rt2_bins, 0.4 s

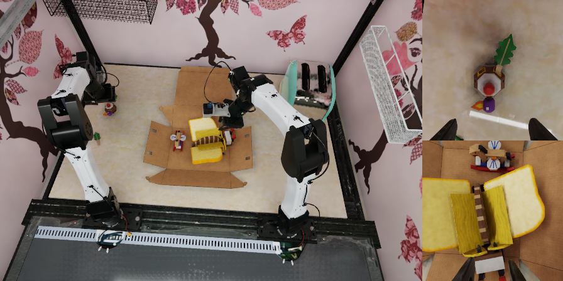R 326 -57 148, -3 47 -88, 99 16 5, 33. L 449 428 90, 26 5 -97, 21 -98 0, 69. Camera -184 -35 915, 50 1 -87, 6 -100 2

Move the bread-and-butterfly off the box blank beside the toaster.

0 128 132 116 129 128 129 166 131 130 116 129 128 129 59
